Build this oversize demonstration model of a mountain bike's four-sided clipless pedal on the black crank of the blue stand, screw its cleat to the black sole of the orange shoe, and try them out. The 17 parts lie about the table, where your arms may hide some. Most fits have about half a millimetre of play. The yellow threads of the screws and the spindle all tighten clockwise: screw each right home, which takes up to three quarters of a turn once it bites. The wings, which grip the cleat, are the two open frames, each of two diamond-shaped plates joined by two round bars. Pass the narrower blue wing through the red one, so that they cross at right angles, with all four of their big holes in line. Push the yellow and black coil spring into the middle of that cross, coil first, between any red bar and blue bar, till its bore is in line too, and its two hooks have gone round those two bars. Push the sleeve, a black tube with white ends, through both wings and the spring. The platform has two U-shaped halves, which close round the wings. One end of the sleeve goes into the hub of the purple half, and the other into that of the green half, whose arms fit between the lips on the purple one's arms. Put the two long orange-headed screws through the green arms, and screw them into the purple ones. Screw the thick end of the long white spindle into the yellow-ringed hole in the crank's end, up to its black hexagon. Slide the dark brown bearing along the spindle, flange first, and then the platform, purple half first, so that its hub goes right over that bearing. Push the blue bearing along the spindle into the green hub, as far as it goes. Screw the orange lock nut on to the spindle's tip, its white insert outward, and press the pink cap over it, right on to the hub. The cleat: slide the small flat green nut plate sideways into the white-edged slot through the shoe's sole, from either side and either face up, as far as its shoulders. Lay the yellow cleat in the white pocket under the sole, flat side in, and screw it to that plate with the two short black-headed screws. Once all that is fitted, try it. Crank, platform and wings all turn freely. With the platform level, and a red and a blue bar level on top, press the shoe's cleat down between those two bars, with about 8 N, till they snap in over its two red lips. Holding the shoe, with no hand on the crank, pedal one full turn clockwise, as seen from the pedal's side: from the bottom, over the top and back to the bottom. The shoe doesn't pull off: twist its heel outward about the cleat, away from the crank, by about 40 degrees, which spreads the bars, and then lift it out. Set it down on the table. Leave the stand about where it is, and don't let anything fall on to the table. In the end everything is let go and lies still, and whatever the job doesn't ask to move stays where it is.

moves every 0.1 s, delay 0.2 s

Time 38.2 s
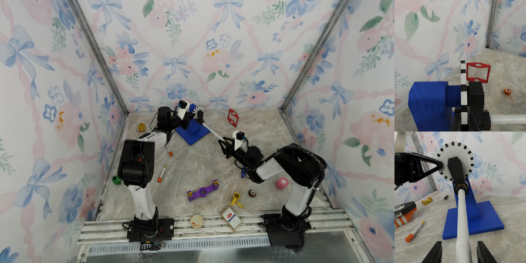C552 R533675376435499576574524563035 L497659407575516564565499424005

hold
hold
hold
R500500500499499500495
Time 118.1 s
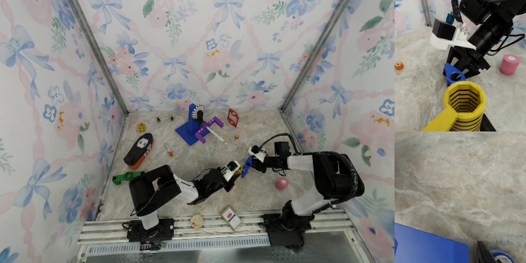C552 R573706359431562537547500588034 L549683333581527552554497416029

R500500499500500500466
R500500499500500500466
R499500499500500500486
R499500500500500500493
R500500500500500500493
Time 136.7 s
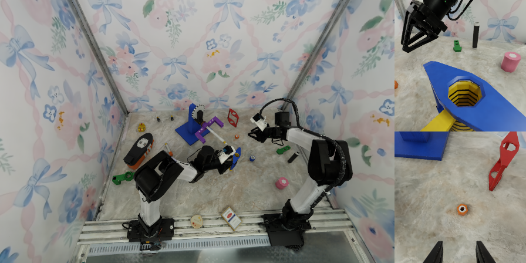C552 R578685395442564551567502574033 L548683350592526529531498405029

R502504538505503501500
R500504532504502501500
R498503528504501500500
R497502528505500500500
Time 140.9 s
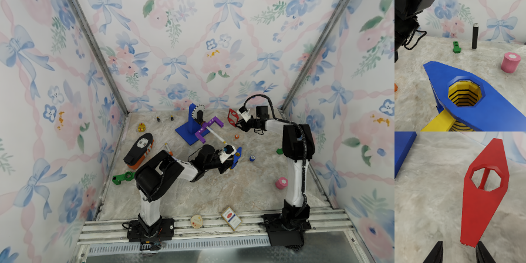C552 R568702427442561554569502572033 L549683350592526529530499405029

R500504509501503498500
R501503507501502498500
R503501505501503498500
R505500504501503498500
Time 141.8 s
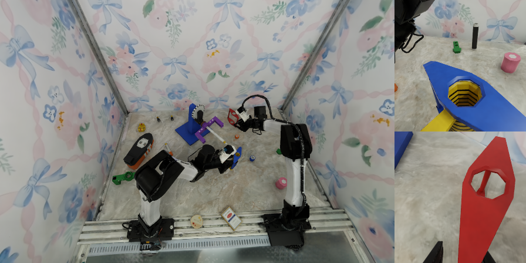C552 R566704429443561555570501572033 L549683350592526529530499405029

R502500502
R502499501
hold
hold
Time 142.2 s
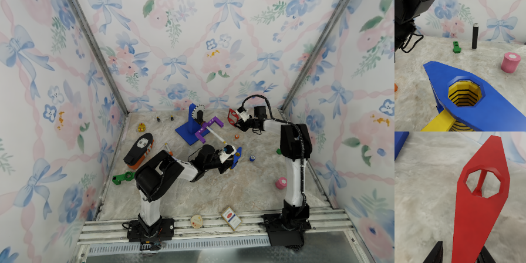C552 R567704430444561556571500571033 L549683350592526529530499405029

R500500500500500500467
R500500500500500500467
R500500500500500500486
R500500500500500500493
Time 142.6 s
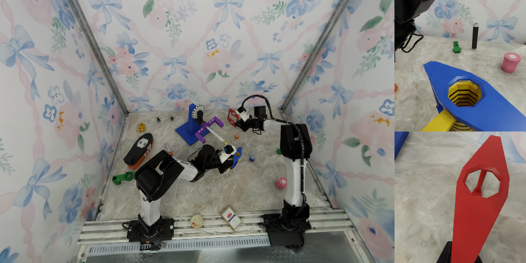C552 R567704430444561556571500571011 L549683350592526529530499405029

R500500500500500500493
R500500500500500500493
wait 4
R503482493499498499493
R506463485499495499493
R507462470497490497493
R507462458497486497493
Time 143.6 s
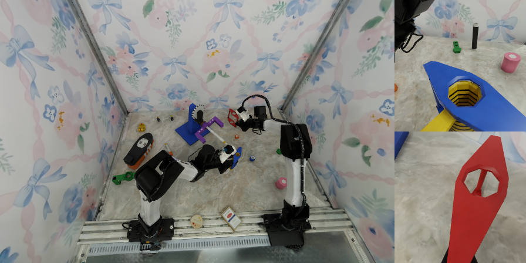C552 R567703429445562556571500571008 L549683350592526529530499405029

R507467452498483497493
R505480445497482498493
R503491440495481499493
R501495438495480500493
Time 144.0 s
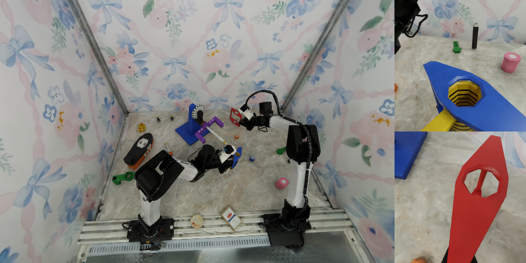C552 R570694422442565549563497578008 L549683350592526529530499405029

R500491439497480501493
R499486439499480503493
R498483439499481504493
R496482439500482506493
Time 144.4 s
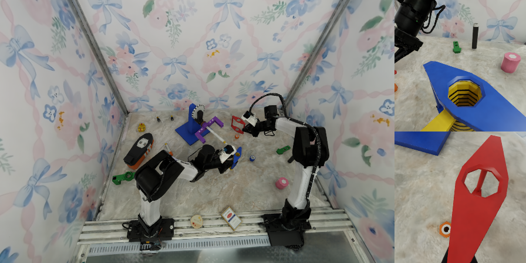C552 R573695407437568537550500587008 L549683350592526529530499405029

R495482439500482507493
R494482439500483508493
R493481439500483509493
R492481441500485509493
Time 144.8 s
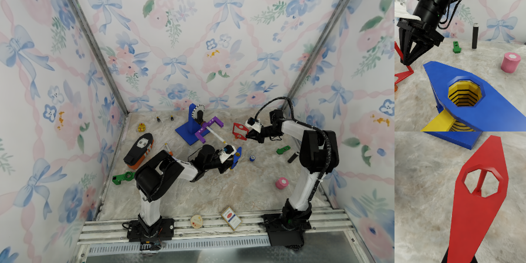C552 R575692392431567527536500593008 L549683350592526529530499405029

R491481445500487510493
R491484455499489509493
R491485460499491509493
R491487464499493508493
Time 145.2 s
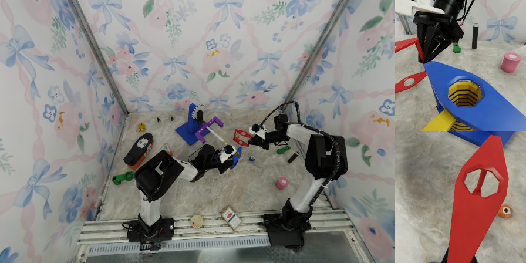C552 R575689379425564519524499597008 L549683350592526529530499405029

R491487465498495508493
R492486469498496507493
R493487475498497507493
R493489476497497506493
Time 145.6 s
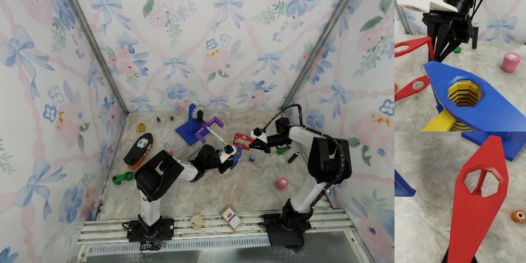C552 R574687373422561516518498598008 L549683350592526529530499405029

R492491476497498506493
R490491476496498506493
R489491476497499506493
R489491479497499506493
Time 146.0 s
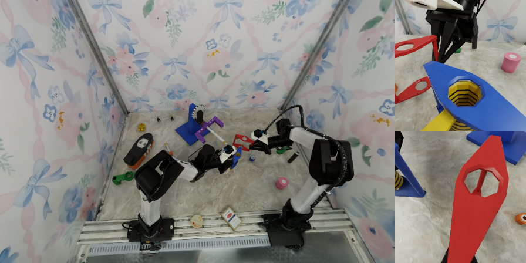C552 R573687370422560515517498599008 L549683350592526529530499405029

R491491482497499505493
R492491485497499505493
R492491486497499505493
R492491486497499505493
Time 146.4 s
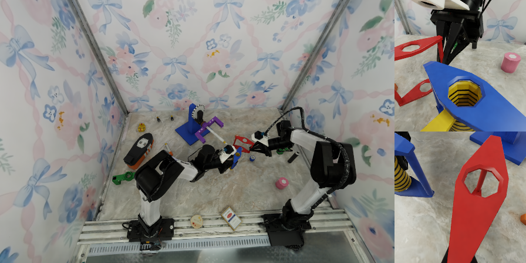C552 R573686368422560515517498599008 L549683350592526529530499405029

R492491486497499505493
R493492488497499505493
R495496491496500504493
R498499494497500503493
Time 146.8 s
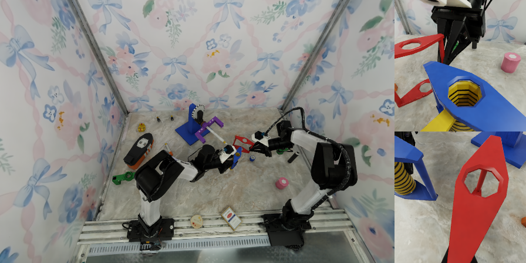C552 R572685366420559514516497599008 L549683350592526529530499405029

R499501496
hold
hold
hold
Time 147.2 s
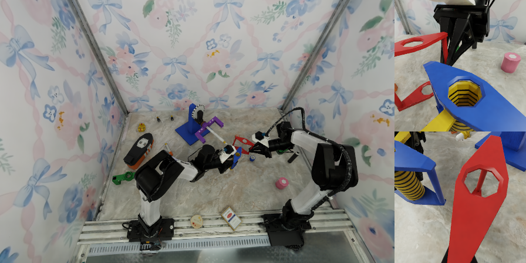C552 R571684364418556512516501599008 L549683350592526529530499405029

hold
R500500498500500499493
R499500495500500498493
R498499493
R498500495
R499501498
R501503500
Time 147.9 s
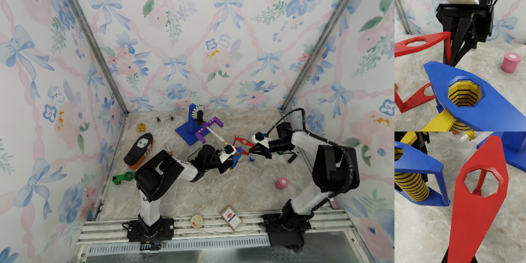C552 R570683363418556512516501599008 L549683350592526529530499405029

R501503500
R501503500
R501503501
R501503501
R501502501
R501502501
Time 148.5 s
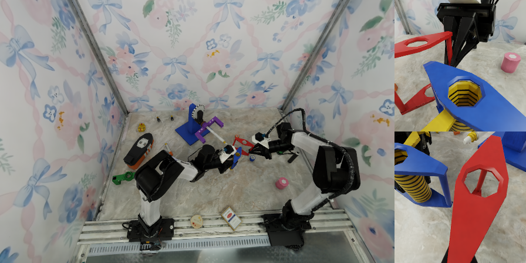C552 R570683362418557512516501599008 L549683350592526529530499405029

hold
hold
hold
hold
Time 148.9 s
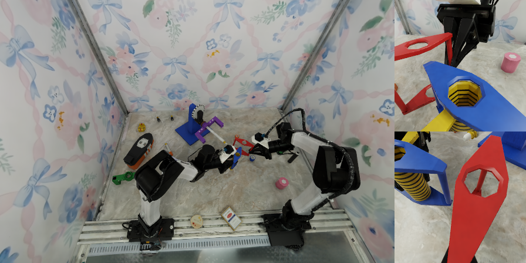C552 R570684362419558512516501599008 L549683350592526529530499405029

hold
R498500496
R496499493
R494499490
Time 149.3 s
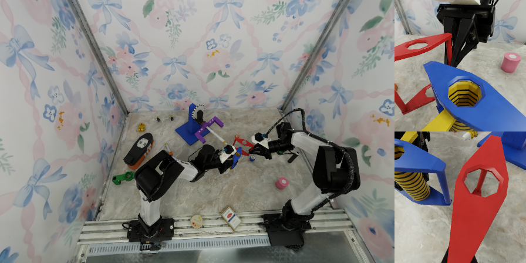C552 R570684362419558512516501599008 L549683350592526529530499405029

R493497490
R495497494
R496498496
R497499496
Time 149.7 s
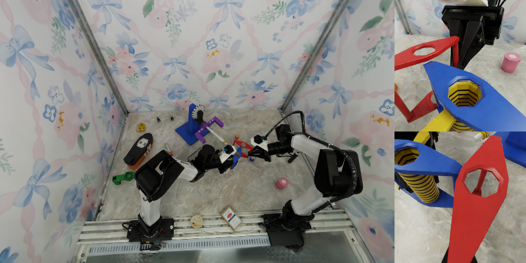C552 R568684359419558512515502599008 L549683350592526529530499405029

R497499495
R496499494
R496499494
R496499494
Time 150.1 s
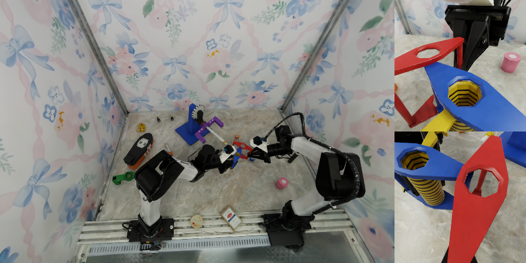C552 R567684357419558512516501599008 L549683350592526529530499405029

R497499497
hold
hold
hold
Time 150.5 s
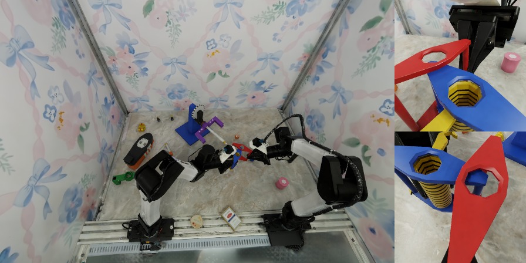C552 R566684354419558511515502599008 L549683350592526529530499405029

hold
hold
hold
R498500495
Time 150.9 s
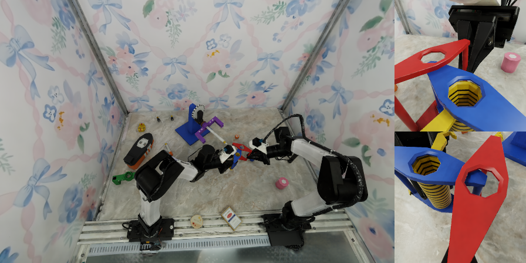C552 R566684355419558512516502599008 L549683350592526529530499405029

R495500491
R493499488
R492499488
R492500489
R492500489
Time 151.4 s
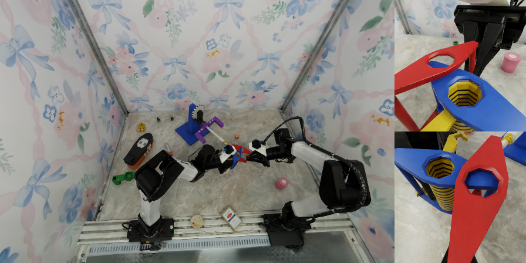C552 R565684351419558512515501599008 L549683350592526529530499405029

R495500494
R496500495
R496500496
R495500494
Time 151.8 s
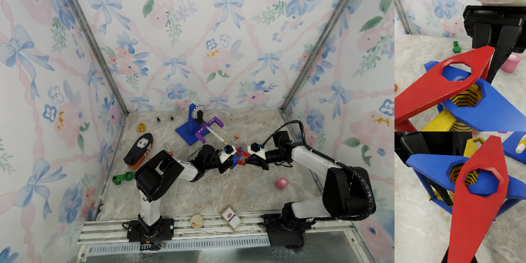C552 R562683348419558512515501599008 L549683350592526529530499405029

R494500496
R494500498
R493500500
R492500499
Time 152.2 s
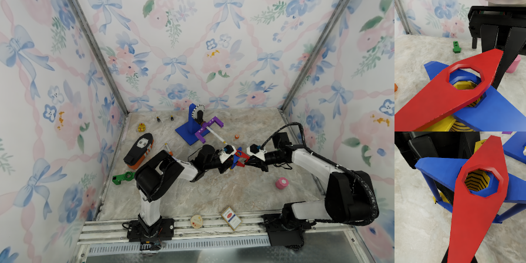C552 R561683345419558512516501599008 L549683350592526529530499405029

R494500499
R497500500
hold
hold
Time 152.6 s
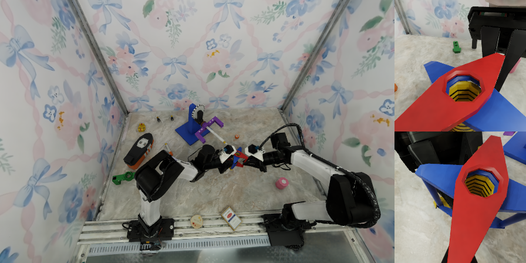C552 R559683345420558512516501599008 L549683350592526529530499405029

hold
R498500500
R497500499
R497500499
R498500499
R498500499
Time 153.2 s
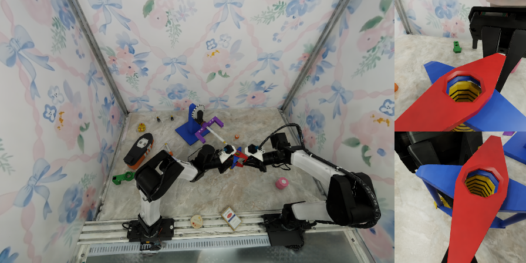C552 R559683345420558513517501599008 L549683350592526529530499405029

R498500499
R499500499
hold
R499500498
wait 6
R499500499499499501514
R499500499499499501513
R499500499499500501511
R503501502
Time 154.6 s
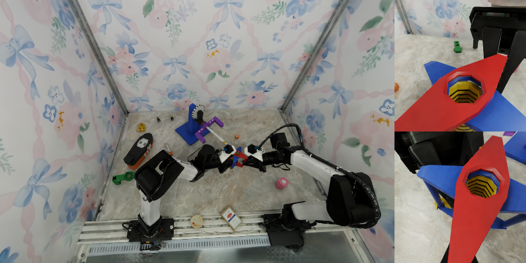C552 R558683345419558512516501599014 L549683350592526529530499405029

R503501503
R503500503
R508496502
R514492501
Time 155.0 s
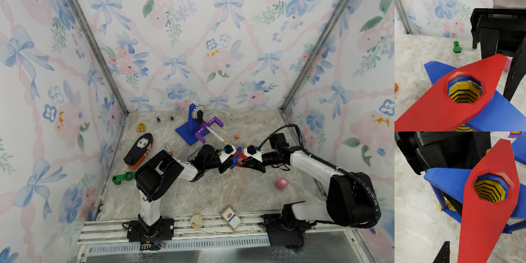C552 R558683344419558511514502599019 L549683350592526529530499405029

R518488500
R518483499
R517481498
R517481496
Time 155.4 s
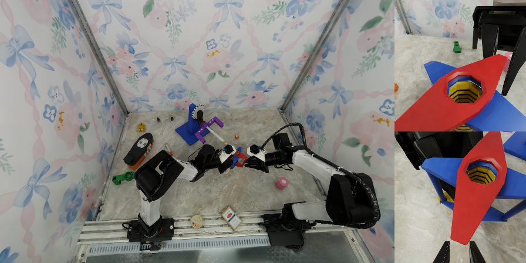C552 R562682344419558512517504598019 L549683350592526529530499405029

R511485496
R505489496
R513493505500503497532 L500498500500505500490
R526494516500508494532 L499496500501511500490
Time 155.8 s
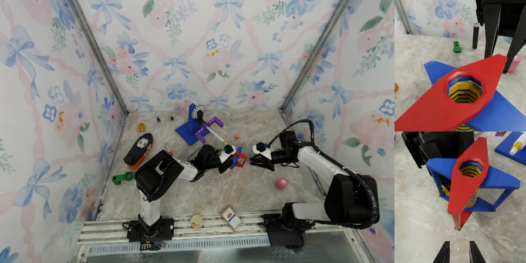C552 R566679344419558512517503598019 L549683350592526529530499405029

R534494524500511491518 L500495500501514501490
R540498525498513488500 L499496501501516502490
R542501521496513487500 L499499497500518503490
R543502518495513487500 L499502494499519503490
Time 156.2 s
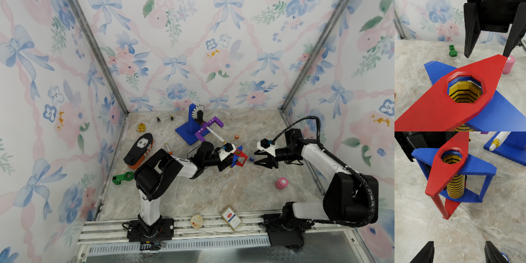C552 R573676349422560519525502597051 L549680351595524522522500403029

R545502516494513487500 L498504493499520504490
R547502514493513487500 L497504493498520504490
R547502512493513487500 L496503493498520504490
R548501509493513487500 L496503492498520504490
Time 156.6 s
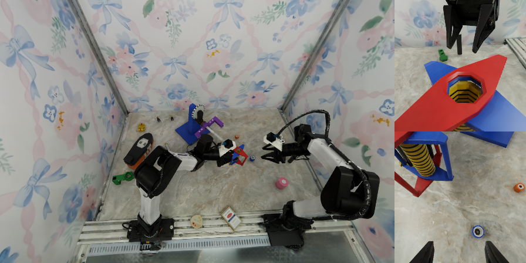C552 R585676356431567528538501592051 L550677352597524506506502400029

R549501506493514488500 L495504491498520504490
R550501505492514488500 L495505490497520504490
R551501502491514488500 L494507490496515504490
R551501500491514488500 L493509490495510503490
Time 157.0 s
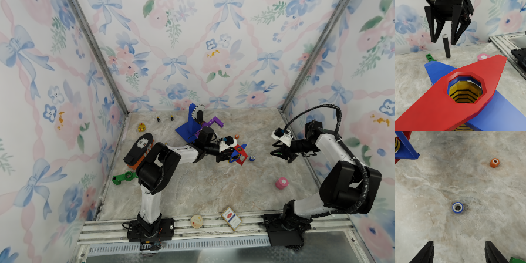C552 R599675360442574534551501586051 L550675353596525490489504401029

R551501497491514489500 L493510490495506503490
R551500494490514489500 L494508493496504502490
R552500492489514490500 L495507496496503502490
R549500490490513490500 L495506497496502502490
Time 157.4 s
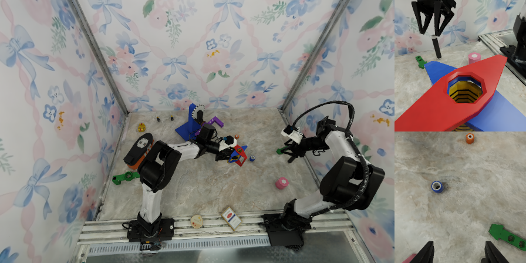C552 R613674362454581537563500578051 L550675351595526482480503402029

R536501491491510492500 L496506498497501502490
R530501489492508493500 L498502499
R526500490492508494500
R528499490493508495500
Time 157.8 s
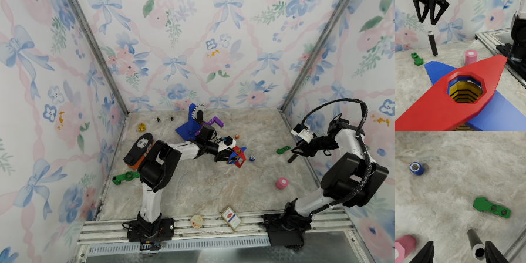C552 R626674361465586537572499570051 L548677350594527479478500402029

R525500491493507495500
R522500492494506496500
R518500493494505496500
R517500493495505496500
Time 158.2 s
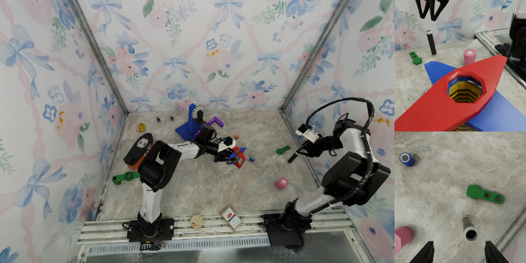C552 R632673359470588536576499565051 L548677350594527479478499402029

R516500494495505496500
R516500494495505496500
R517499494495505496500
R514500495495504497500
